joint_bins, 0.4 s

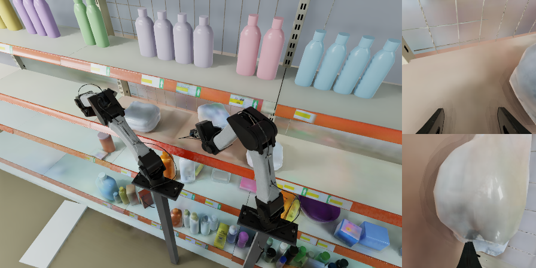R joints 58 115 53 25 46 -63, 341 88 48, 90 10 -42, 42 7 91, 0. L joints 69 154 129 -60 66 83, 332 655 40, 86 -30 -41, -32 -95 2, 62. Camera -435 -141 811, 67 27 -69, 38 -93 0

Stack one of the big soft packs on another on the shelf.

140 145 162 104 137 139 0 128 128 128 128 128 128 171
